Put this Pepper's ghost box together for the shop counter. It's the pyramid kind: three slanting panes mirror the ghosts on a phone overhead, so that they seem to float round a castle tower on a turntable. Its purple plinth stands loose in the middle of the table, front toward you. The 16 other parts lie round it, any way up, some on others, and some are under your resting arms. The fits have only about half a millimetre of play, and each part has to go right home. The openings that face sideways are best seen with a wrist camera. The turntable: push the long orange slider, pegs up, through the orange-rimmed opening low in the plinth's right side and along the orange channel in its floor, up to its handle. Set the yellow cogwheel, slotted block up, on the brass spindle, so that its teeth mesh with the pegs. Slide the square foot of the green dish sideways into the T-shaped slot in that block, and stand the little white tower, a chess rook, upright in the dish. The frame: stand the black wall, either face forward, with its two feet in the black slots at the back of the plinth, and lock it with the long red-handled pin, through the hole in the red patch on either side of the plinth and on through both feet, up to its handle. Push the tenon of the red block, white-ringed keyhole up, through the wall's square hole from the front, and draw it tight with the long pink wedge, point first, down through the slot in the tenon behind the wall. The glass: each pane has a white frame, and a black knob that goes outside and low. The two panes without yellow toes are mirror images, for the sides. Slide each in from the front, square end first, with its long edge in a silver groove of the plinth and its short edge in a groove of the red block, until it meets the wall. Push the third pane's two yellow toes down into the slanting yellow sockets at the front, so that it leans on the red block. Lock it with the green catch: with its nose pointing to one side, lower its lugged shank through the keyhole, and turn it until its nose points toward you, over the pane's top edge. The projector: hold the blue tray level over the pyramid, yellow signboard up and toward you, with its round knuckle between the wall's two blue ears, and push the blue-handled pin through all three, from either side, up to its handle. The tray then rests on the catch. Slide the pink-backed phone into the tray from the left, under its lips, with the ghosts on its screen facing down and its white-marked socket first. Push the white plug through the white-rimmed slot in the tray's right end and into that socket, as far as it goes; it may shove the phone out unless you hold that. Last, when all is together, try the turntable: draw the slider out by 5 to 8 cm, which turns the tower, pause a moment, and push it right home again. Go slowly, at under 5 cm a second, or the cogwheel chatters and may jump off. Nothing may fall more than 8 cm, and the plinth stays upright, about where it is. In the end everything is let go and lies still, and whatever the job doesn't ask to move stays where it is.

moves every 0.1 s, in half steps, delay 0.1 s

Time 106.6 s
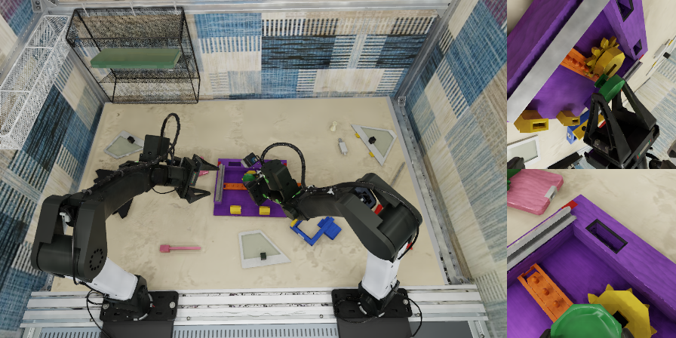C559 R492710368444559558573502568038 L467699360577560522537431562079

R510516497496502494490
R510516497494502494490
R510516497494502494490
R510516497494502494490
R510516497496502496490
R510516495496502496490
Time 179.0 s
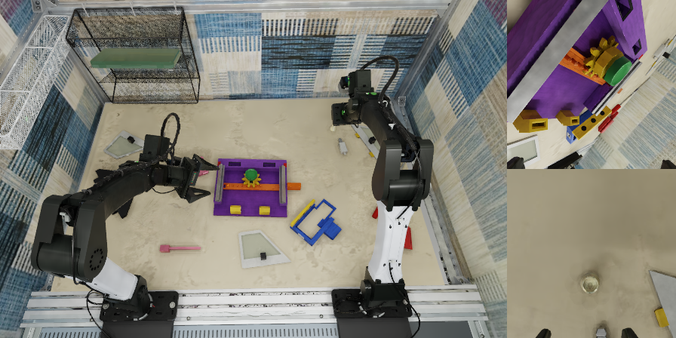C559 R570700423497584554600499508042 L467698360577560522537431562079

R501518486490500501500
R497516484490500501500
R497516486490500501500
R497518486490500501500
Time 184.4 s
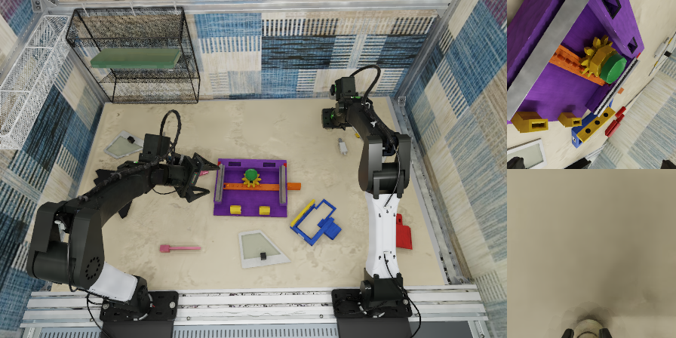C559 R564718431497588548600501505015 L467695360574563525543428554079

R419432462 L496460502530506520500
R425434460502498500490 L496456502530506520500
R452444468 L496464504525506516500
R453450464 L496462506525506516500
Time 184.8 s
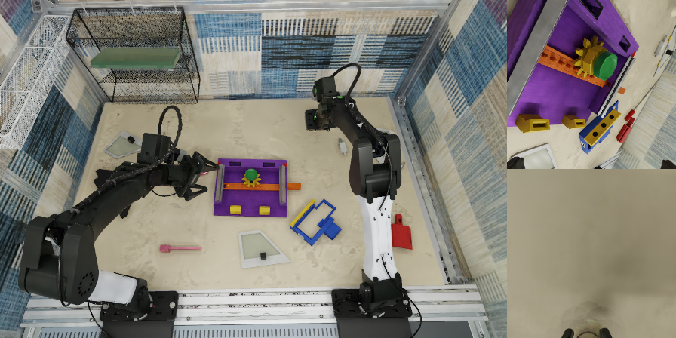C559 R549714427495588547600501510015 L467691359569565531551426544079

R451454458500502500490 L496460504527506518500
R440450451500500500490 L496454502531506518500
R449446464 L496458502527504514500
R445444460 L494456504527504516500
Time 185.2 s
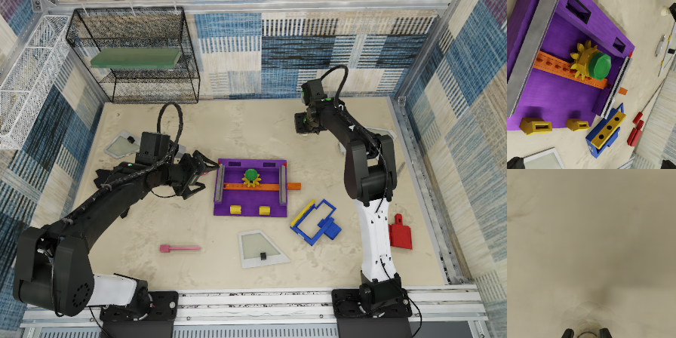C559 R540713422494589545599501511015 L466687359566567535557425535079

R449446454504500500490 L492458501527504518500
R442448445 L492452499530506520500
R457450459 L494456502527504514500
R451448456504498500490 L492454501527504516500
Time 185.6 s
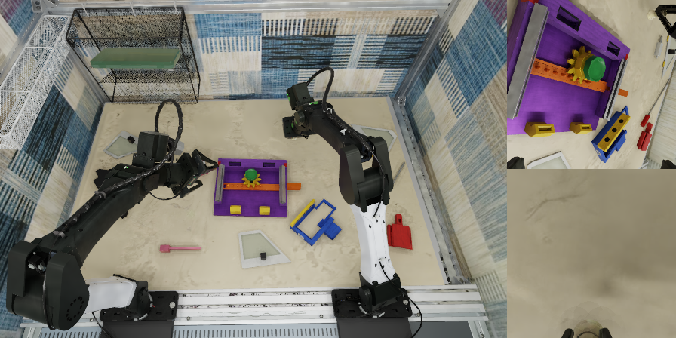C559 R530711416494589545599501513015 L465683358562567540563427526079

R456450452 L492454501527504516500
R448450442504500498490 L490448497531504518500
R462452453 L492454501527504514500
R458450449504498500490 L490452499527504516500
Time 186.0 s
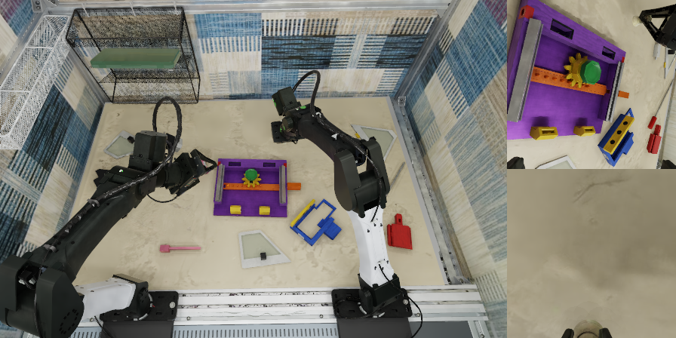C559 R520709409493589545599500515015 L464678357559567546568429517079

R460450447 L488452499529502518500
R457452436504500500490 L488446495530504520500
R468454449 L490450497527502516500
R464452445504498500490 L492462503519500512500
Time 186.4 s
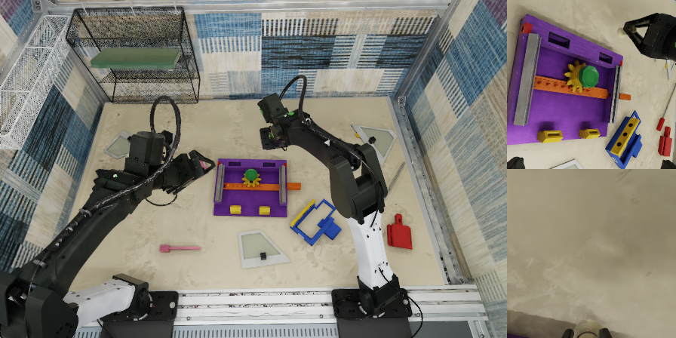C559 R512707402492589545598500517015 L463674356555566551573433508079

R466452443 L494478506513500507500
R463454431504500498490 L496484506510500505500
R472456444 L498482506510500503500
R473456440504498500490 L498482506508500503500
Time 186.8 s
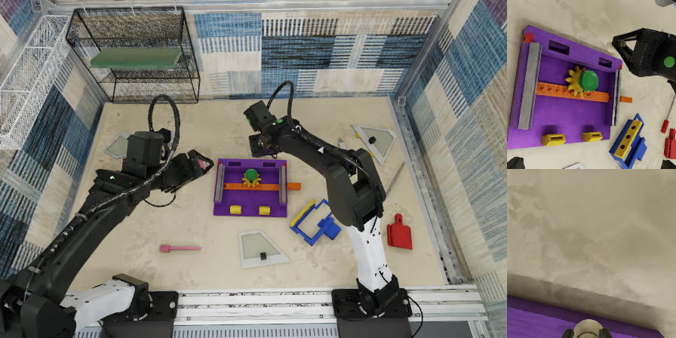C559 R503705394491589545598500520015 L463672356553566553575435506079

R482458444 L500482504508500501500
R483458440506502498490 L502484502506500500500
R486458453506502500490 L502488502
R487460457 L502492502
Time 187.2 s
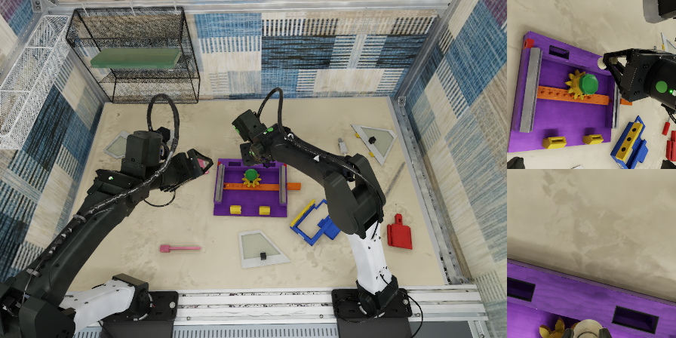C559 R497703386490589545598500522015 L462670356552565555576435504079

R497464466506502500490
R503468468
R502468470
R500464474
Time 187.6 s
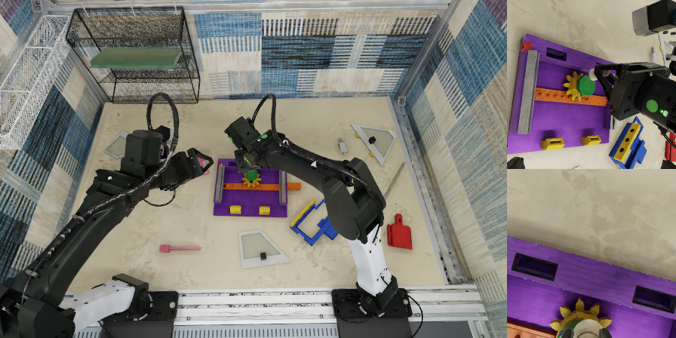C559 R494703381490588546597499522015 L462670356552564556576435503079

R505464482
R507468485506500500490
R509476485
R507480485
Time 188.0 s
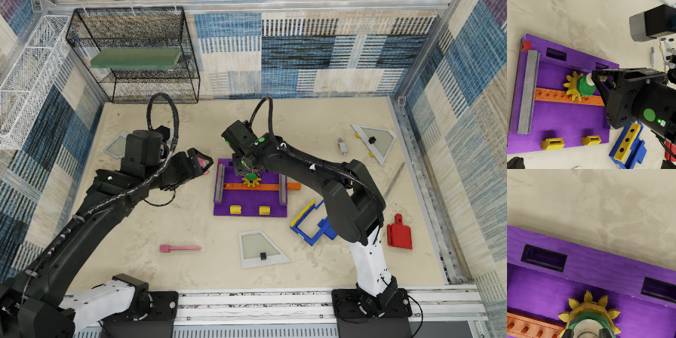C559 R493703379490588546597499522015 L462670356552564556576435503079

R503478486506500502490
R503470492508500505490
R504466496508502505490
R506464496508502505490
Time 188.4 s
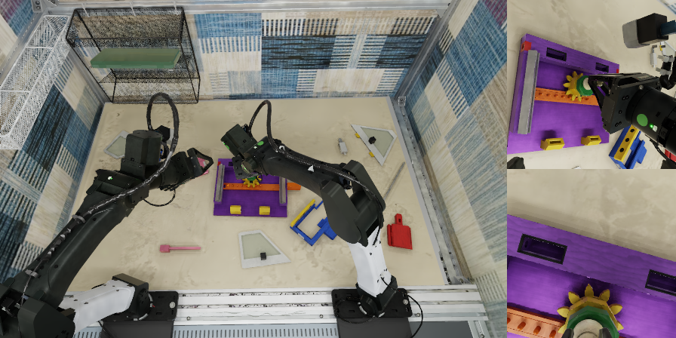C559 R493705377491589545597498523015 L462670356552564556576435503079

R506462496508500505490
R506462496508500503490
R504466498506500502490
R502478500
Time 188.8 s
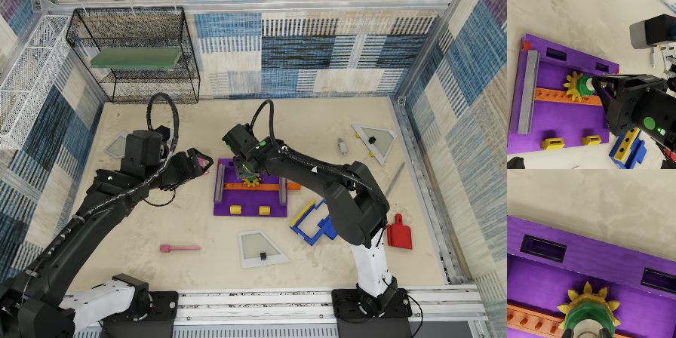C559 R494703377490588546597499523015 L462670356552564556576435503079

R502496498
R502504498
R500506498
R500506498
R502504498
R502506498
R500504498
